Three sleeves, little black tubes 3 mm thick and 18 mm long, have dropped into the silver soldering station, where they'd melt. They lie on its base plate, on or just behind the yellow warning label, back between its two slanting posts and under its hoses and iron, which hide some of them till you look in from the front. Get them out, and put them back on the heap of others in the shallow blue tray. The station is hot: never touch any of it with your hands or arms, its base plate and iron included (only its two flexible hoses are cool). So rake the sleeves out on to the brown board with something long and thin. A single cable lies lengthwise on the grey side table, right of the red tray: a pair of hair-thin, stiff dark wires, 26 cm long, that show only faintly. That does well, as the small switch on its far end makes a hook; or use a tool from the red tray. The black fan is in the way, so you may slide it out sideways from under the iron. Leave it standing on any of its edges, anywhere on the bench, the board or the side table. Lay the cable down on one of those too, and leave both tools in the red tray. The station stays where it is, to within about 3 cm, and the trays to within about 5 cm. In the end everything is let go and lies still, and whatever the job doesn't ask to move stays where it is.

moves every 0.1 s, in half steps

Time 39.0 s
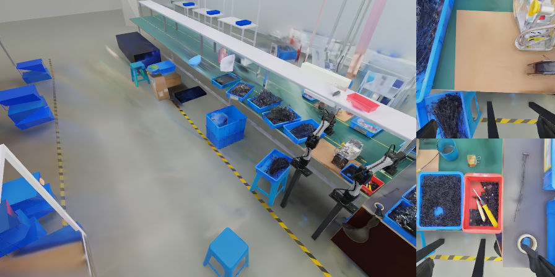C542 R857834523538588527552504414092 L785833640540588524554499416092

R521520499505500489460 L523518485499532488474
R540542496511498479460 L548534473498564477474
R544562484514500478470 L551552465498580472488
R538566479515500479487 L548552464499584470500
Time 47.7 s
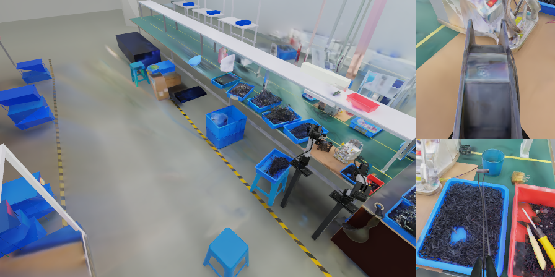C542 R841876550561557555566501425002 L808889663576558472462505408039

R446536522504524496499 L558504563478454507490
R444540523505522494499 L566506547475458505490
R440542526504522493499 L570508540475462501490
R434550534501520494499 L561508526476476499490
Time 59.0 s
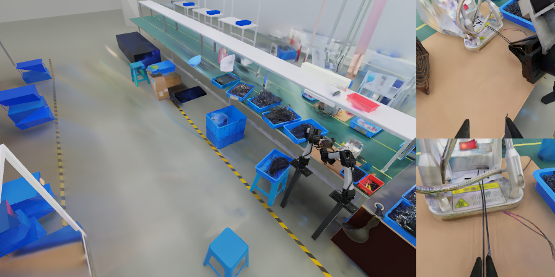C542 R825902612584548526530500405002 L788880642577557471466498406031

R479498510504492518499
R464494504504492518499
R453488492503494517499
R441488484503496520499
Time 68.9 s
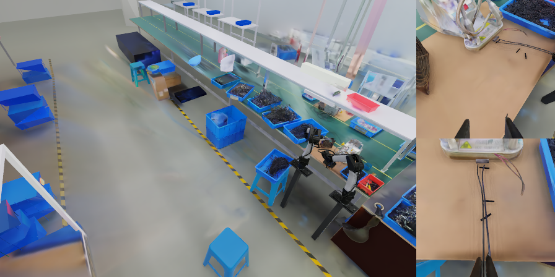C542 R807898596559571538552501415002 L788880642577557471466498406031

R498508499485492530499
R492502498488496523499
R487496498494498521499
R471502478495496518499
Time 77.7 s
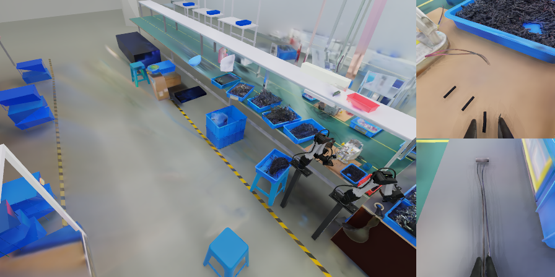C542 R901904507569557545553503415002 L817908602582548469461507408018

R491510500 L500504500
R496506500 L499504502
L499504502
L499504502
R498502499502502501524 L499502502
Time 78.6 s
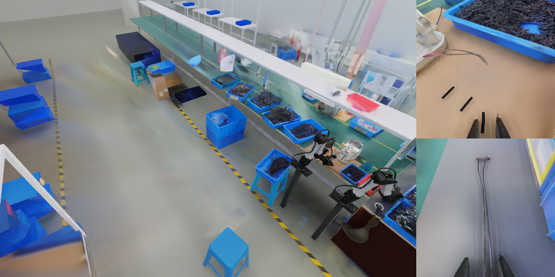C542 R900905507568558545553504415025 L817908601582548468461507408013

L500498504502498501495
R503496499 L500498504502498501495
R503496499 L501498503502498501495
L499498502502498501495
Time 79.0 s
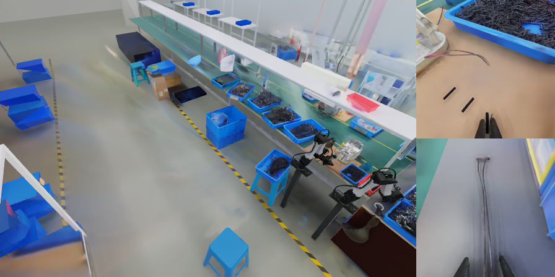C542 R900905507568558545553504415025 L818908602582548469461507408003

hold
hold
hold
hold
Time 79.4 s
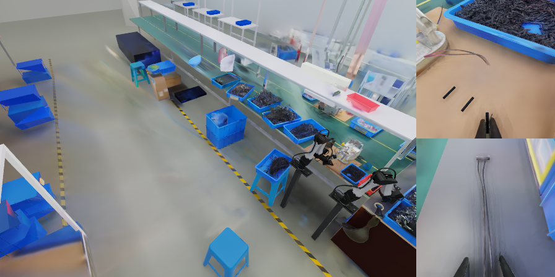C542 R900905507568558545553504415025 L818908602581549469461506408002

R502478501 L498490499501500498509
R500458500500502500500 L496482498
R495428497 L487466498501504498500
R497398496501500494500 L483450498500506496500
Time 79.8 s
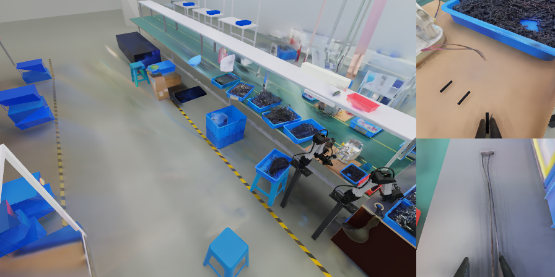C542 R897903507564562545552508415025 L815907601579553468461503408002

R502376487499500488500 L478432512503504490500
R502372479498502486500 L478420525505500487500
R505406485498500486500 L488436519504502484500
R509438496498498486500 L503454508505506482500
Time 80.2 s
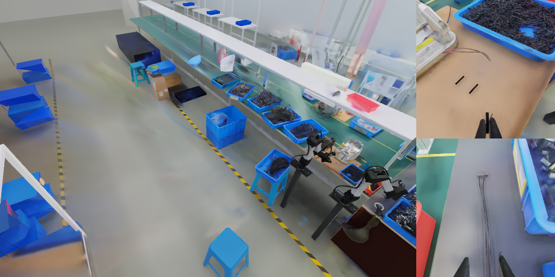C542 R896889504567560543550506414025 L811899604580553472464504407002

R508468502500496491500 L505476498502508487500
R504474504501496494500 L504480497501508489500
R504474504501496494500 L504480497498508490500
R505474503501496494500 L505480498498508490500
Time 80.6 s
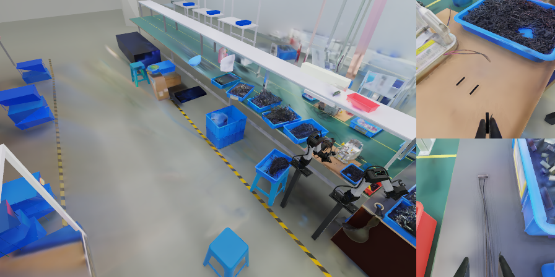C542 R896888504567560544551506414025 L811899604580552471463505407002

R506474501500498491500 L506480496500506491500
R506478501499498493500 L507484499502504492500
R504488502 L506488501501502494500
R502494501 L505492503
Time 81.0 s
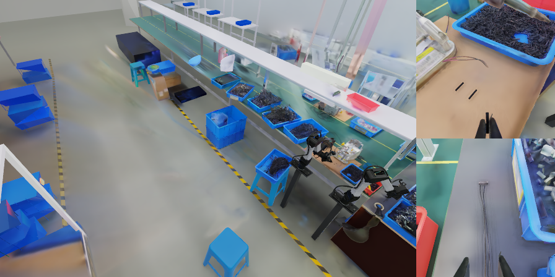C542 R897885504568558544552504415025 L811897603581550469461506408002

L503496504
L503498504
L503498504
L503498504
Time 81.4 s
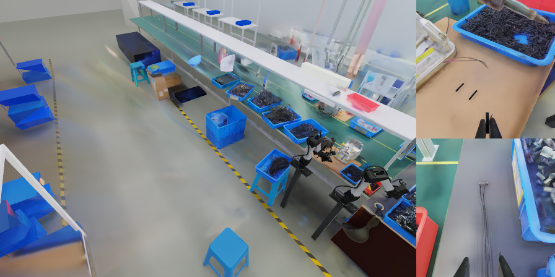C542 R897885504568558544552504415025 L811897604581549468461506408002

L503500504
L504498502
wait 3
L502478510500490509500
L503454517501482516500
L510424525503476515500
L517412529506476514500
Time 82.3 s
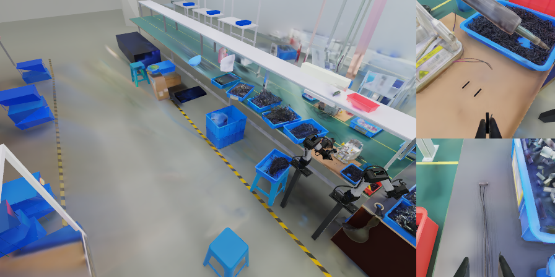C542 R897885504568558544552504415025 L810891605578555472466502406002

L516410530503470520500
L515408532504464522500
L529398526506456523500
L541394516506450523500
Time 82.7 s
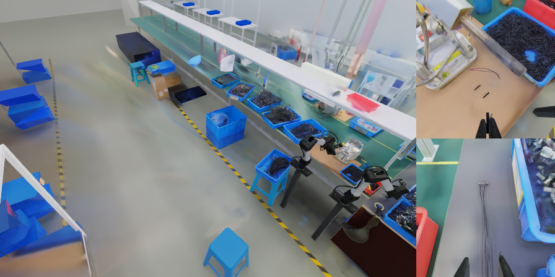C542 R897885504568558544552504415025 L813873607573567484480499402002

L564414485503450515500
L579442459504450506500
L584488426500452509500
L588508410501454507500
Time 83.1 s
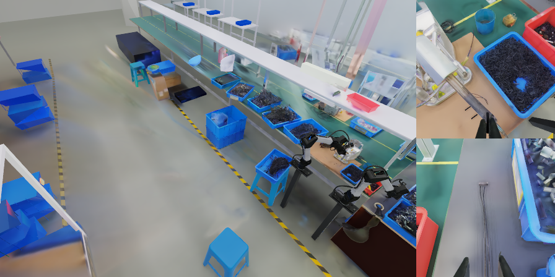C542 R897885504568558544552504415025 L827862594572569494492500400002

L598518399500456504500
L602524392501460503500
L601552412499468502500
L597576433500474500500
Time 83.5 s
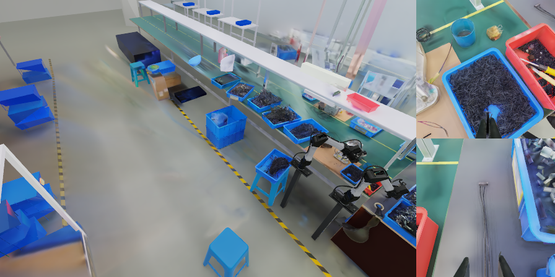C542 R897885504568558544552504415025 L844868573571571500502498400002

L581606478501480503500
L568622503501484503500
L558628527502484505500
L551636541504484509500
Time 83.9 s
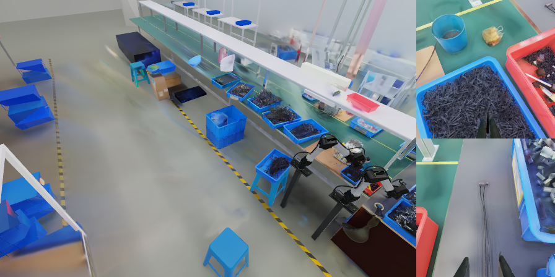C542 R897885504568558544552504415025 L856882570572569502506497400002

L529626544504486509500
L513602531504488506500
L498562517504492506500
L486548515504494509500
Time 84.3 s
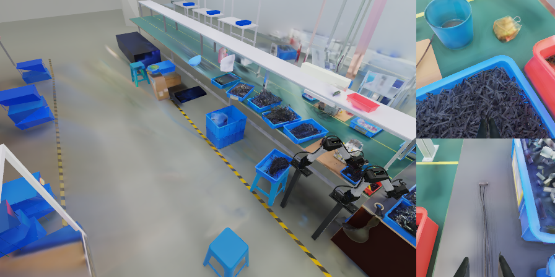C542 R897885504568558544552504415025 L863896574572569505510497401001

L481542515504494509500
L482538513504494509500
L481540515504494509500
L481540515504494509500
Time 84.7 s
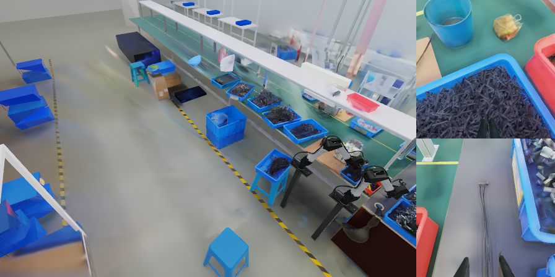C542 R897885504568558544552504415025 L862897574571570505510497401001

L484536514504494509500
L490524511504494506500
L496508507
L497502505
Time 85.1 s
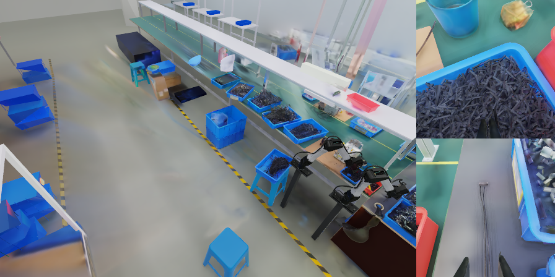C542 R897885504568558544552504415025 L861900575569572508512499401001

L496502503
L497502501
hold
hold
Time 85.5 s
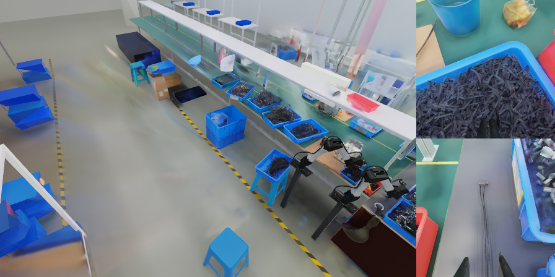C542 R897885504568558544552504415025 L860901576569572509513500401001

hold
hold
L488456494498506499526
L475410487498508499526
L460354468497518492512
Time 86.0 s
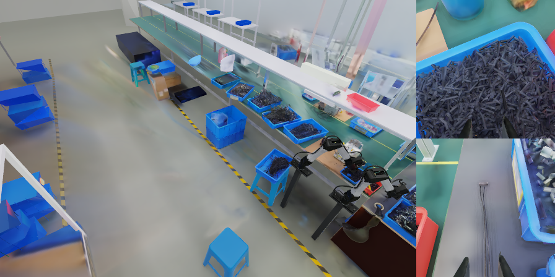C542 R897885504568558544552504415025 L855900577563577510513502401026

L456304449494526481500
L440298441491540478500
L423314432489554481500
L405356466490570484500
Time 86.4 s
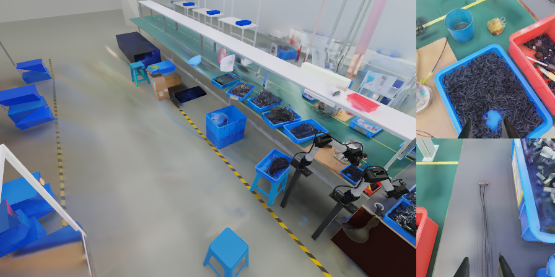C542 R897885504568558544552504415025 L846874573568574501502500400026

L393392495490584484500
L398436538494582486500
L407460560496578482500
L416474563498574481500
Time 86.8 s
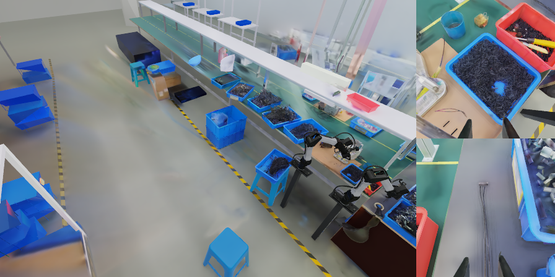C542 R897885504568558544552504415025 L829864587566572477472496404026

L423478564497572479500
L440484557498570472500
L453492553499568466500
L471518539498568461500
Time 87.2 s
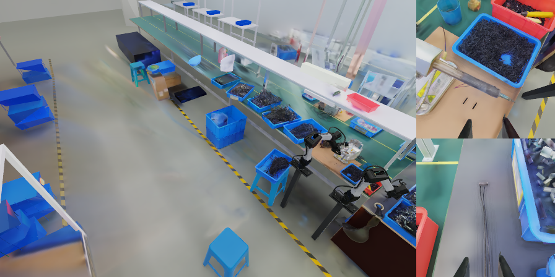C542 R897885504568558544552504415025 L818868603560570462451494413026

L485540535496566455500
L497566523495566453500
L502584514493564452500
L508590506492560453500
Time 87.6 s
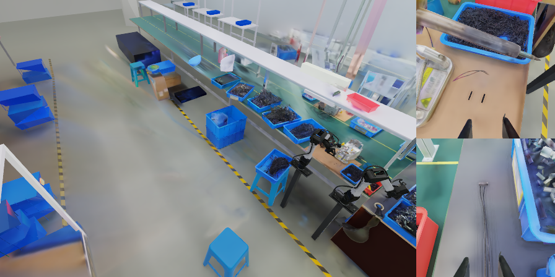C542 R897885504568558544552504415025 L816885611554562443430495429026

L512588508494554454500
L524568510496544455500
L540550518498534456500
L547524499501522462500
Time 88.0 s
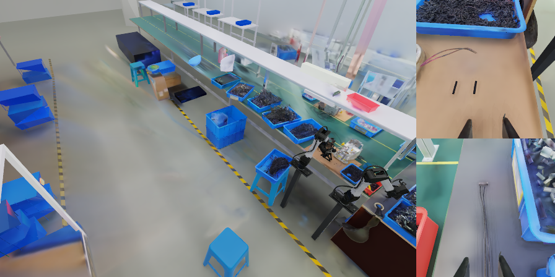C542 R897885504568558544552504415025 L815902611545555430418495443026

L550510481502512470500
L541488481500504478500
L522482473490504488500
L510480480488502494500
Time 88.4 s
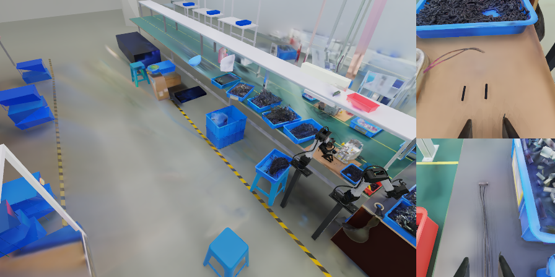C542 R897885504568558544552504415025 L820906611547554430415505447026

L512480486491500491500
L512480486491502491500
L510480485491502491500
L511482488494502490500
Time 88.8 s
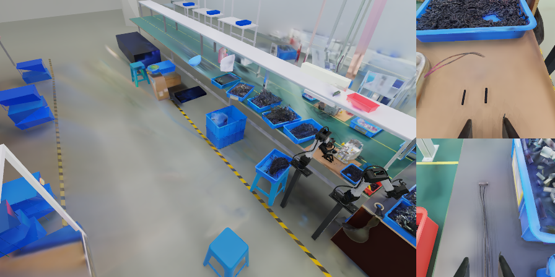C542 R897885504568558544552504415025 L820905610548552429416505447026

L509486491495502493500
L504490496
L504494500
L504498502
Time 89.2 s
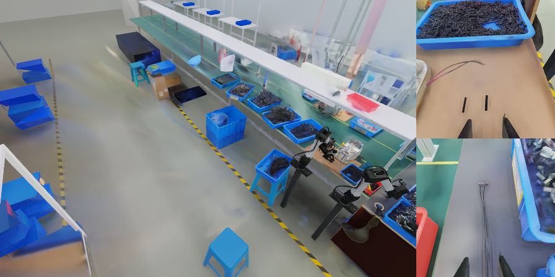C542 R897885504568558544552504415025 L821904609549548427415505447026

hold
hold
hold
hold
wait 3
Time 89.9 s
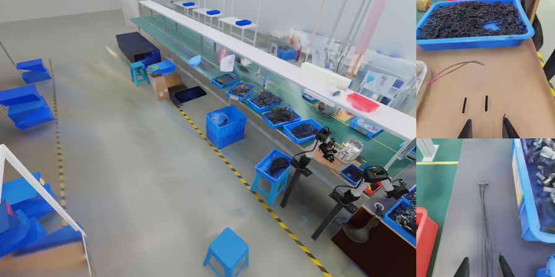C542 R897885504568558544552504415025 L821904609549548427415506447026

hold
hold
hold
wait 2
L507510490501498503500
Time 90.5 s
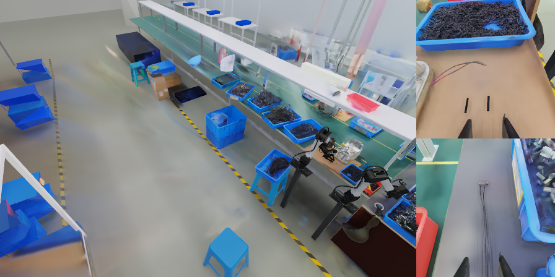C542 R897885504568558544552504415025 L822903609549548428415508447026

L515518479500494504500
L512524468496494507500
L496530460493494514500
L490524470493496514496
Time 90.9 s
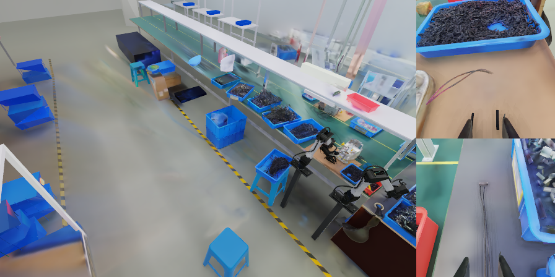C542 R897885504568558544552504415025 L826906606551549429415512448025

L486522479494496512500
L484522487495496511495
L483524489495498511495
L482522491495498511495
